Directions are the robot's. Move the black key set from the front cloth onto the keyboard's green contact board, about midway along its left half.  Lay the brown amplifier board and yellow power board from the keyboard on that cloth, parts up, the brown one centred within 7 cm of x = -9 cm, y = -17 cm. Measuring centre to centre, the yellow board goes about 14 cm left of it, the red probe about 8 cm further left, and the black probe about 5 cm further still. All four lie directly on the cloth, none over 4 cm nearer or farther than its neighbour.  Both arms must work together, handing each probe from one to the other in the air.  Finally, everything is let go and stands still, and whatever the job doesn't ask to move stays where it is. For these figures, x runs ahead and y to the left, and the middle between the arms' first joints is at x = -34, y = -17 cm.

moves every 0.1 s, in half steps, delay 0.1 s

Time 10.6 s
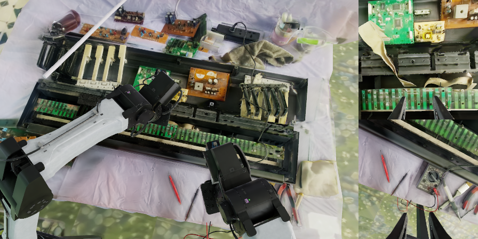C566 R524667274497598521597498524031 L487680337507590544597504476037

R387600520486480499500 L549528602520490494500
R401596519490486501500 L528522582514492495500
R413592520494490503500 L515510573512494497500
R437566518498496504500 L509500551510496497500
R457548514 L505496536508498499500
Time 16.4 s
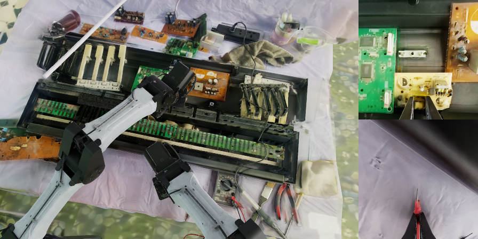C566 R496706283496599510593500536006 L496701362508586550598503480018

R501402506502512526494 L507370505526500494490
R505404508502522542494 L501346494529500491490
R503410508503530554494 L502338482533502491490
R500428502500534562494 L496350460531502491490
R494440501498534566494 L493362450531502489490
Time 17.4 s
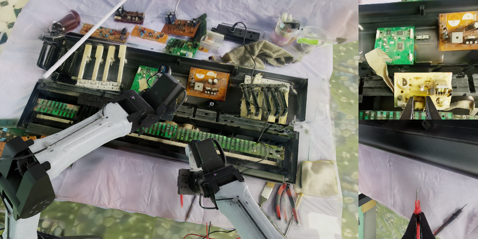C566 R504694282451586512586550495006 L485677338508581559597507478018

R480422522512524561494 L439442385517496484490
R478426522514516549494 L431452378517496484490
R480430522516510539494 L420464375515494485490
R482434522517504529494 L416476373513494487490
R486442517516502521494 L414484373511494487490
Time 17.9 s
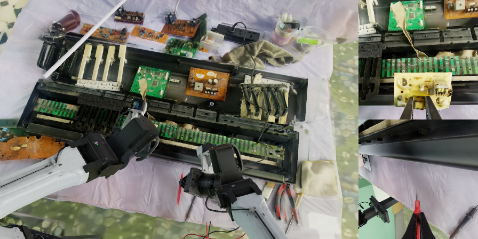C566 R503691283436574518572567483006 L471675313509580560597506476018

R487446513516500517494 L417510377505492489490
R489450511515498513494 L417536379499492492490
R491450511515498511494 L436570409492490497490
R493458511515498509494 L452592438488490499490
R497472508509500507494 L475588466488490499490
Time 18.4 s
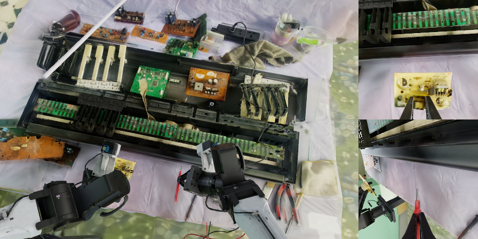C566 R501685284431569523568572487006 L455684287510582556597505476018

R498490504 L492580479489494495490
L507562487491496491490
L511552491493498489490
L512540495495498490490
L510534497495500490490
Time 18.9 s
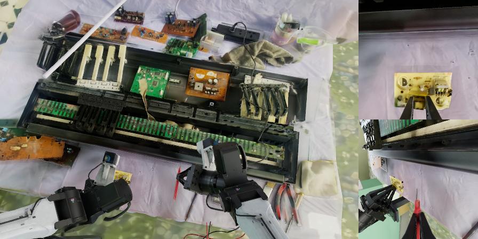C566 R501683285429567524566574488006 L453698284506587549598505479018

L506526499497500492490
L502522500497498492490
L500514500
L498508500
L496504500
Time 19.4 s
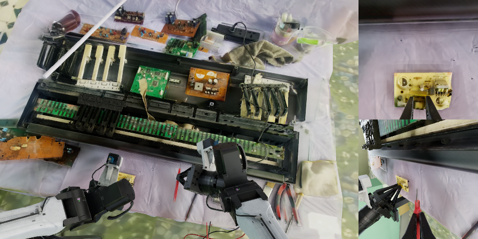C566 R501683285430567524566574488006 L454701283508588547598503478018

L494504501
L494504501
L492504501
L494502501
hold
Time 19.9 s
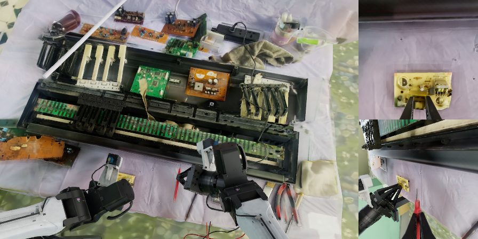C566 R501683285430567524566574488006 L453702283508588547598503479017

L502494502
L502494502
L502496502
hold
hold
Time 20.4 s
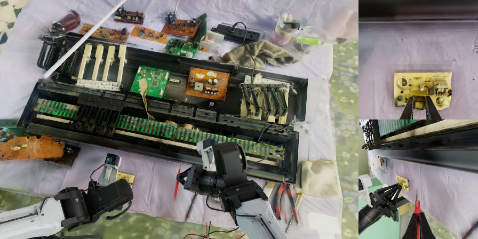C566 R501683285430567524566574488006 L453702283509587548598501479017

hold
L500500500500500502520
L500500498500500502520
L500500500500500502517
hold
hold
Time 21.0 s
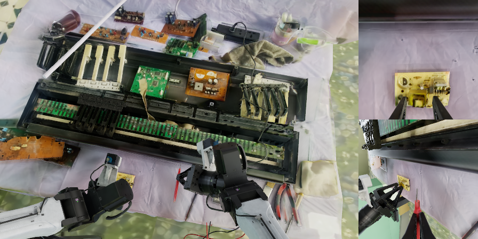C566 R501683285430567524566574488006 L453702283509587548598501480036

hold
R496500502 L498482496
R492498503 L497466494
R479494508 L505422488497502494490
R467490511 L514384483493502489490
R447486517 L540384476477506470494
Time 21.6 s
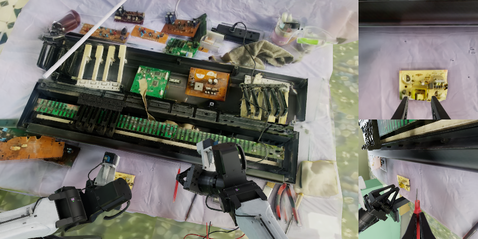C566 R500684284430567523566574486006 L453695283510587548598500480030

R438478528 L557408469460510455500
R441474534 L569444464445514447500
R447474533506502499494 L581456463436516438500
R462480528506504499494 L595452461440520431500
R474486522 L603444465443520427500
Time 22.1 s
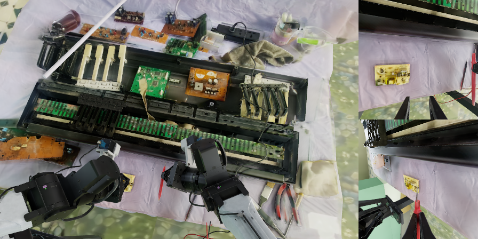C566 R490681286430567522567574487006 L464679281537589527593466483027

R486490519 L592450472456518440500
R490490519 L578454479467514451500
R491488517 L557460485481512466500
R489488517 L540466494492508475500
R489488515 L528472499496506482500
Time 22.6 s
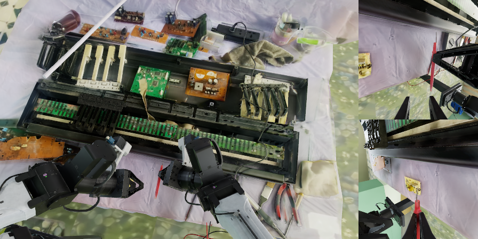C566 R488682287430568523567573486006 L475675277561579504579439490027

R489488515 L522478504499504486500
R491488513 L520480504501504488500
R497494508 L519480506501504488500
R498498504 L516484505501502490500
L511488505501502494500
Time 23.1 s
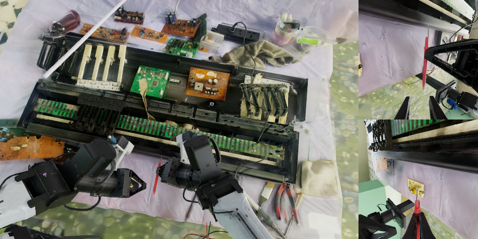C566 R487680289430567525566574488006 L477673277565576503576436490027

L506494501
hold
hold
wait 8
L506512501
L516522505
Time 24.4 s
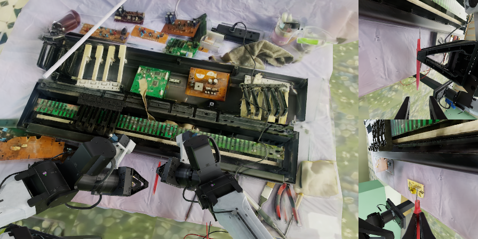C566 R487680289430567525567574488006 L478672277566575503575434489027

L531538507
L543546508
L543542504
L536536503
L522522502
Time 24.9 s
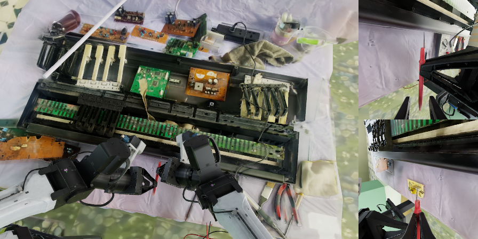C566 R487680289430567525567574488006 L485679279565576501575435489027

L510514501
L502510498
L497512494
L495514492
L495514492
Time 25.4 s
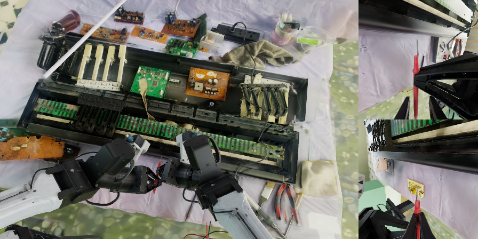C566 R487680289430567525567574488006 L486680280567574503574434488027

L495512492
L496508496
hold
hold
hold
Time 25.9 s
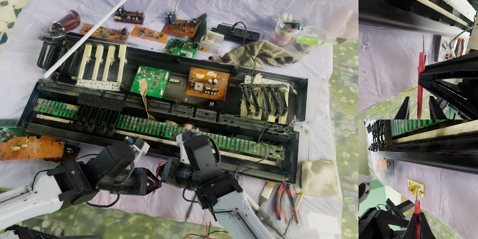C566 R487680289430567525567574488006 L486681279566575503575434489027

L500500498500500500473
L500500498500500500473
L500500500500500500491
hold
hold
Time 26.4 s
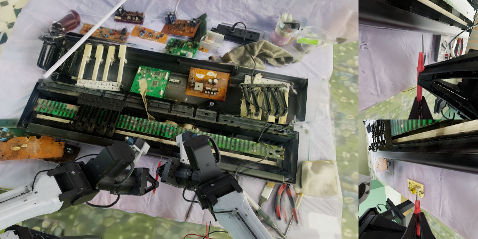C566 R487680289430567525567574488006 L486681279567575502574434489003

hold
R500500500500500500524
R500500500500500500524
R500500500500500500518
hold
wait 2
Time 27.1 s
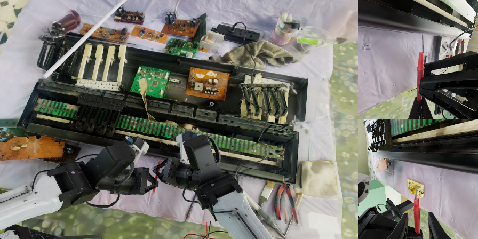C566 R487680289430567525567574488029 L486681279566575504575435489003

R514494495498500498500 L484494497
R527490489 L468488497498502502497
R548494472494504480500 L426488499501502516497
R562496454493508465500 L394488504507504528497
R573508437489514443500 L354512507511506551497
R578526429483520427500 L330542505512508571497
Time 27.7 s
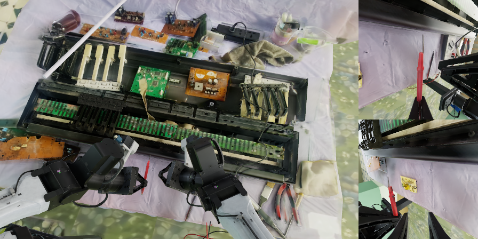C566 R494680284440577523575564481029 L473680280558581505581442488003

R579542421478524414500 L320556506512510583497
R589550418476528408500 L320554506512510585497
R595548423478530412500 L342548506511510575497
R596544431478530416500 L362546505510510565497
R584546450484526433500 L396554501509508549497
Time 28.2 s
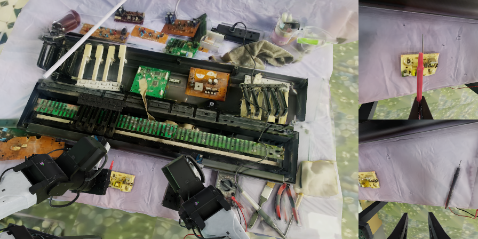C566 R501686271479596516592525470029 L447689281521597509597481483003

R567544466488520451500 L422562503505506536497
R552530479495516468500 L452560506504504522497
R539518486496510478500 L473556512505502512497
R531514485497506484500 L489544515507502505497
R529514485495504486500 L495536516506500501497
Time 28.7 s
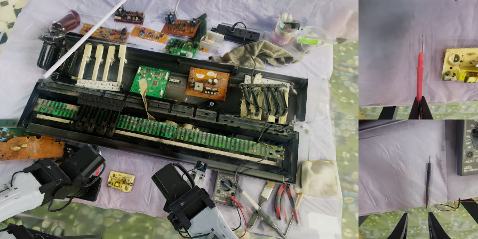C566 R507690267500599513592505461029 L435701280502600509598500479003

R527514486495504486500 L499526516
R527514484495504486500 L497522514
R523514486495502488500 L497512512
R517510488497502492500 L495508509
R509506493 L493504507
